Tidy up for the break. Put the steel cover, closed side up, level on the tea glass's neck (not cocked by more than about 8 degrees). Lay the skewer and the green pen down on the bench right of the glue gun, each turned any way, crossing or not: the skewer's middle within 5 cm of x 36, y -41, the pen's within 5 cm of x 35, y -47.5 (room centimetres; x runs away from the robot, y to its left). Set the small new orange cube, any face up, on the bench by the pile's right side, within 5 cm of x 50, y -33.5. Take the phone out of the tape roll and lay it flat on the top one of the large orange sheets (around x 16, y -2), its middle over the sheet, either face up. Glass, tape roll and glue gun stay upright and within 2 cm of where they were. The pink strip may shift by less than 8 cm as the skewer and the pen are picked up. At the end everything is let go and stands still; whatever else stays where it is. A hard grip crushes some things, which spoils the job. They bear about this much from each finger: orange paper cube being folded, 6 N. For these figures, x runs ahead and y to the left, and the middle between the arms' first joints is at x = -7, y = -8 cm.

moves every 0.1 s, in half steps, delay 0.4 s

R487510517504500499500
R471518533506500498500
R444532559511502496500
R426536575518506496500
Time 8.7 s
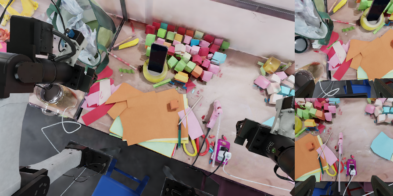C574 R577613259517587546595499468092 L449618304516591537593498464092

R411546587520512496500
R408552592520518496500
R410556596521520495500
R418562601520522496500
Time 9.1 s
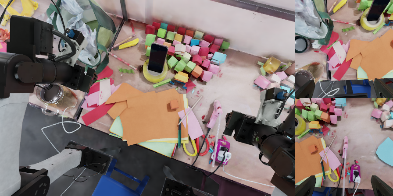C574 R570619268515585550596498473092 L449618304516591537593498464092

R421570603518522496500
R419570605517522494500
R419568603519520494500
R419566605521520493500
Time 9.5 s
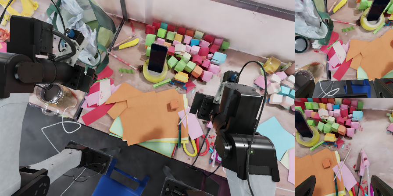C574 R551627287516577562597499476092 L449618304516591537593498464092

R419566605521518493500
R416560608522516490500
R417540612527514493500
R419522611530514494500
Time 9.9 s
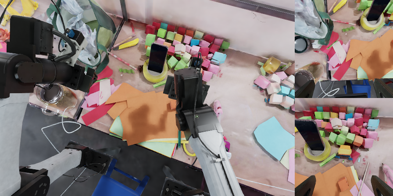C574 R534640307520570569596499473092 L449618304516591537593498464092

R439508590526514496500
R455500572522512497500
R477484546516510499500
R491472528515510501500
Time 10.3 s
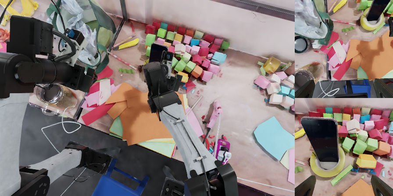C574 R518656324524563574596497471092 L449618304516591537593498464092

R496468518513508502500
R495470516511506503500
R492472515509506503500
R492472515509506503500
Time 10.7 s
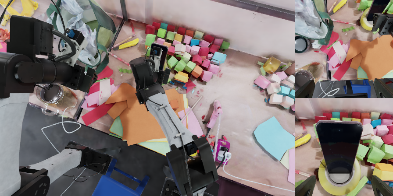C574 R511661333528558577595496469092 L449618304516591537593498464092

R495480510508504504500
R499496503
hold
hold
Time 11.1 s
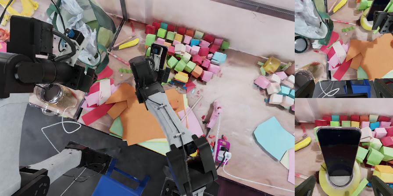C574 R511658335529556578594497467092 L449618304516591537593498464092

R503510520501496502500
R503516539501492502500
R508524548499492503500
R513526546496492501500
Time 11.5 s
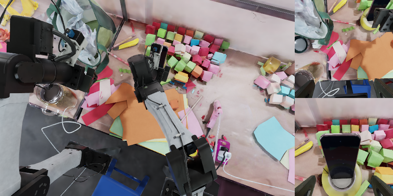C574 R511657336530554579594499466092 L449618304516591537593498464092

R518522540496494501500
R510512530498492501500
R506508525498492501500
R505506521497492499500
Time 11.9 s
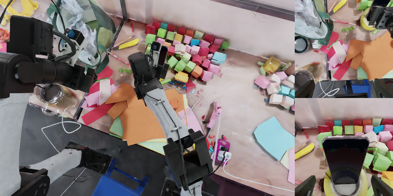C574 R510660341528553580594501466092 L449618304516591537593498464092

R507506521497494499500
R509510520497494499500
R511510520497494499500
R511512520497494499500
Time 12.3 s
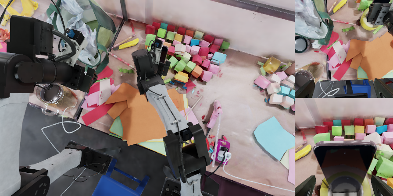C574 R512662345528554580594501467092 L449618304516591537593498464092

R510508518
R506504513
R505500509
R504496507
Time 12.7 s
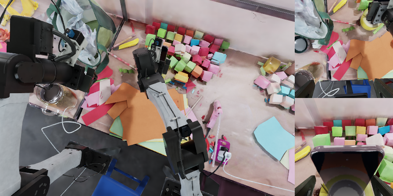C574 R512664347528554579594501467092 L449618304516591537593498464092

R504496507
R504498507
R504498507
R503498503
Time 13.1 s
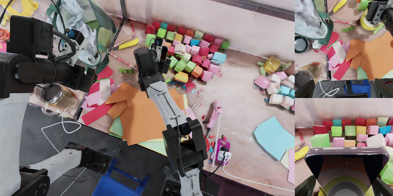C574 R513665348528554579594500467092 L449618304516591537593498464092

hold
hold
hold
hold
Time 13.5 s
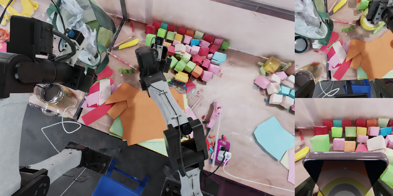C574 R513665349526554580595500468092 L449618304516591537593498464092

hold
R500500500501500502468
R500500500501500502468
R500500500500500500483
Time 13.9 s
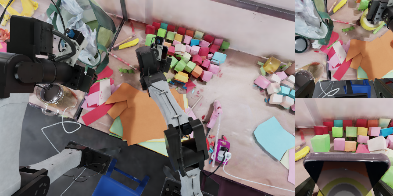C574 R513665349526555580595500469092 L449618304516591537593498464092

R499500498500500500483
R499500498500500500483
hold
hold
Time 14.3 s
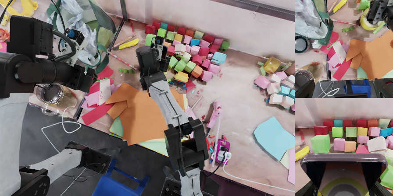C574 R513665349526555580595500469077 L449618304516591537593498464092

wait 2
R501484504
R503468509
R505450515
R508434523
R509420527507502502490
R510414530507502502490
R506410513499500503490
R501406497491498503490
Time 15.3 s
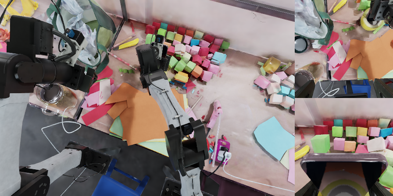C574 R513663350525557578595499470077 L449618304516591537593498464092

R483432449473494509490
R466458412463492515490
R454492382454490520490
R442484376457488523490
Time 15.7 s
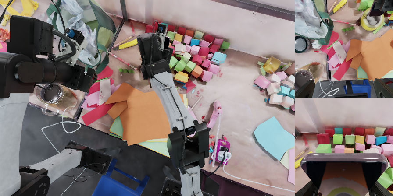C574 R514652351525560576595498470077 L449618304516591537593498464092

R431476377460484526490
R435476374460482524490
R442490372459480522490
R447514366454478520490
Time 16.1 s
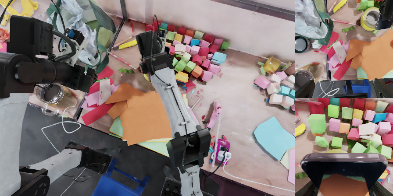C574 R513657335522582553597490476077 L449618304516591537593498464092

R451532367449478517490
R452540370446478514490
R456542386449484513490
R461552401453488511490
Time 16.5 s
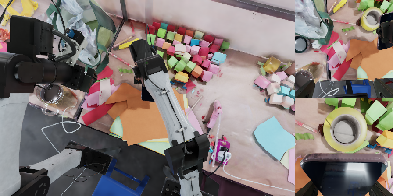C574 R505661315510595528599493488077 L449618304516591537593498464092

R468566416454492507490
R475580420451496504490
R481572437461496503490
R485552450473498501490
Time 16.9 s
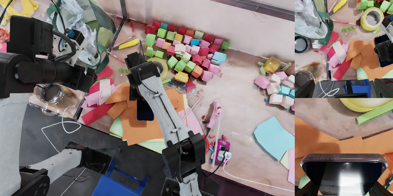C574 R499669297504600501600496497077 L449618304516591537593498464092

R490534465484496501490
R491528473490498501490
R494532477490498501490
R496534476489498499490
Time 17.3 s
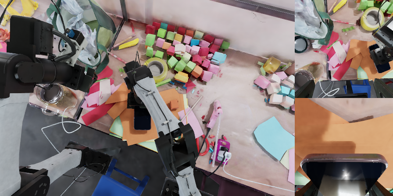C574 R496680288502598481600498499077 L449618304516591537593498464092

R497526478491498499490
R497518478491498499490
R497510478491496499490
R497508480492496501490
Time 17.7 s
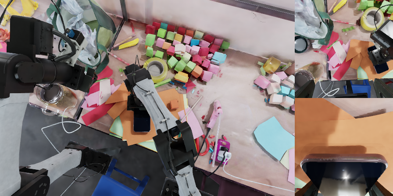C574 R495684287501598479600499499077 L449618304516591537593498464092

R496508480492496501490
R496508480491498499490
R497508484494498500490
R497506486
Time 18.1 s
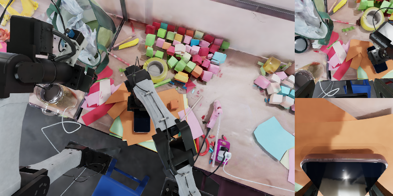C574 R495685286501598479600499499077 L449618304516591537593498464092

R501502491
R501500496
R501500496
R501500496
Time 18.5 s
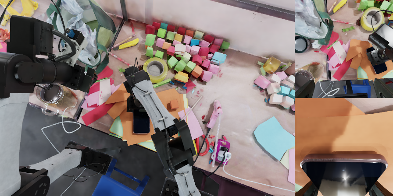C574 R495687285501597477600499500077 L449618304516591537593498464092

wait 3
R501500497500500500515
R501498497500500500515
R501500497499500498512
R507500502
R504500505
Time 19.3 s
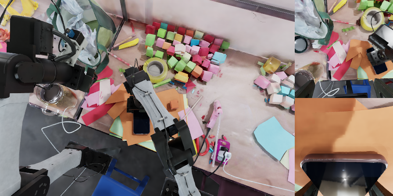C574 R495687285501597476600499501078 L449618304516591537593498464092

R504500507
R504480507510500499500
R503460508516500499500
R516434509530500501500
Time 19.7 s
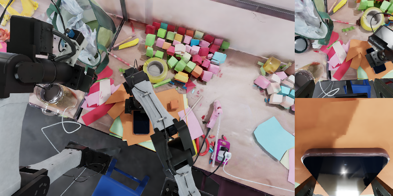C574 R494687283501597475600499501091 L449618304516591537593498464092

R525410519545498502500
R564406527558494504476
R599420530565492504476
R634440527563490500489
